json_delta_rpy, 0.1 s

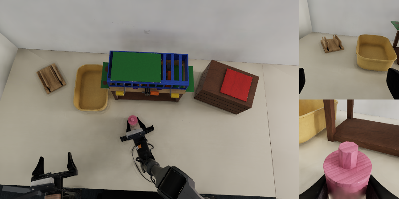R 359 55 29, 88 38 -30, 40 -92 -1, 43. L 174 332 189, 95 21 -22, 21 -98 2, 99. Camera 195 -3 1002, 28 -2 -96, 5 -100 3

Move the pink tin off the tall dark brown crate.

{"right": {"grip": 0.00}}
